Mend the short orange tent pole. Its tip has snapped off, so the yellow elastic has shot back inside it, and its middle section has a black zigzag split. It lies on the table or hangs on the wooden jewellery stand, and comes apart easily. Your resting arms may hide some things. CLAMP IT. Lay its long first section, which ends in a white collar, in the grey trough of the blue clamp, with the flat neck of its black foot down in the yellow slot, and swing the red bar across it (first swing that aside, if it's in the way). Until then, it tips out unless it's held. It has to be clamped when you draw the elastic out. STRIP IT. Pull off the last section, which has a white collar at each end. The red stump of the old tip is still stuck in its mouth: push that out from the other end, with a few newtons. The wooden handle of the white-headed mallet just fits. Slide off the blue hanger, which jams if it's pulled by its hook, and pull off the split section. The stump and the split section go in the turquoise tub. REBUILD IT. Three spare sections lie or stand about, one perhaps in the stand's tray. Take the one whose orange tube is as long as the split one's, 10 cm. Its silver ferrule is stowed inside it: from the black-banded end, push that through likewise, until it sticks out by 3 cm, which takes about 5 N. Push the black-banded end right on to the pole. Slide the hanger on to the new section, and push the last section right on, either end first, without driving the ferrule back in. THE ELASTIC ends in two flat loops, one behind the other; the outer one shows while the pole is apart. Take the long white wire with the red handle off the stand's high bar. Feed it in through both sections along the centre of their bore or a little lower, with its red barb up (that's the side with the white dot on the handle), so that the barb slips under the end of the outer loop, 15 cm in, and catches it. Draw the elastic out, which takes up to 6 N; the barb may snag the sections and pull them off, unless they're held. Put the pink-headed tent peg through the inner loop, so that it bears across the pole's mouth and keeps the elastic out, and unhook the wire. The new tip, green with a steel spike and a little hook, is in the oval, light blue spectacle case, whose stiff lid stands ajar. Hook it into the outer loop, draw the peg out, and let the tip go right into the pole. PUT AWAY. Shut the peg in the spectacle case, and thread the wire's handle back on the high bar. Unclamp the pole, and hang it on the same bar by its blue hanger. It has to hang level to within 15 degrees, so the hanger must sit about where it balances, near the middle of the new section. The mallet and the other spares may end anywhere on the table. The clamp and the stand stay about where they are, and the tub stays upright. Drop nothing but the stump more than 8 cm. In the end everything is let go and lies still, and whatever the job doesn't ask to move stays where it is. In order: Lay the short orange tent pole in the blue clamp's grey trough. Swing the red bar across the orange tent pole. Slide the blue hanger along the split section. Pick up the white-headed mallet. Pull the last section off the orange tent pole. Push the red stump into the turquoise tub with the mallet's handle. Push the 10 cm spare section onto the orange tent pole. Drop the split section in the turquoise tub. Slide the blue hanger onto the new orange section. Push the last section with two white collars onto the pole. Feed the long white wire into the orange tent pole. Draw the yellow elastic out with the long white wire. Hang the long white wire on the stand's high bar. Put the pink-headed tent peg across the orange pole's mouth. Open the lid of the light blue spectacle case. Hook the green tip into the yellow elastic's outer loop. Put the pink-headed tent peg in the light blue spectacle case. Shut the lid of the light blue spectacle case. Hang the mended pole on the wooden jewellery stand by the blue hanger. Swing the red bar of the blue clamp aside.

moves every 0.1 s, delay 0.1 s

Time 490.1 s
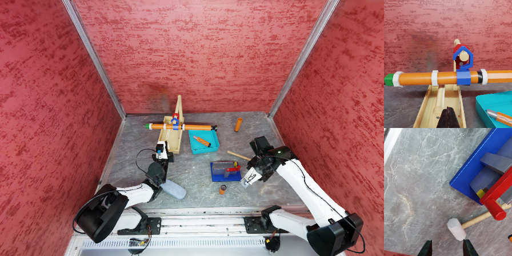C550 R578686330501598519433487573032 L467674364503494600600502497000

L490551507475502503500
L492549512475502502500
L496540513479502501500
L500529515483502499500
L501522514486501497500
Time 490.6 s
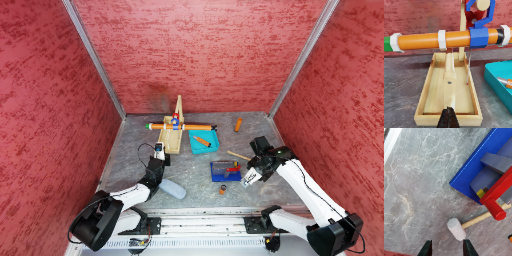C550 R578686330501598519433487573032 L463688365503520598600506496000

L500519514488500497500
L499516513490500497500
L499512511492500497500
L499508511495500497500
L501506511497500497500
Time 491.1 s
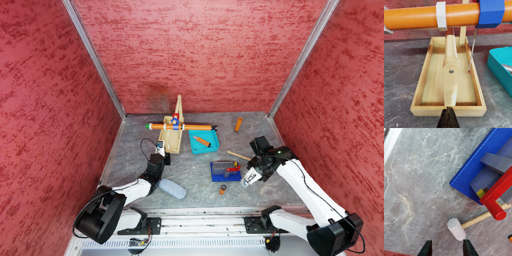C550 R578686330501598519433487573032 L462694368503531595600504495000

L501505513498500497500
L501504514499499497500
L501500514500499497500
L501496512501499497500
L500493510502499496500
